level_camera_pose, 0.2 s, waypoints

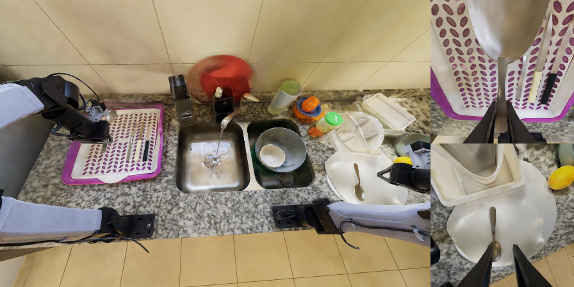R 621 463 94, 20 94 27, 92 -9 -37, 34. L -399 474 225, -3 100 4, 100 3 9, 17. Camera 562, 3 91 42, 100 -3 0
R655616274520594527592491463034 L400618306497600504600503509017

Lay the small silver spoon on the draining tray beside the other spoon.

R650620272510597524593500462035 L401620302501600499600499510000
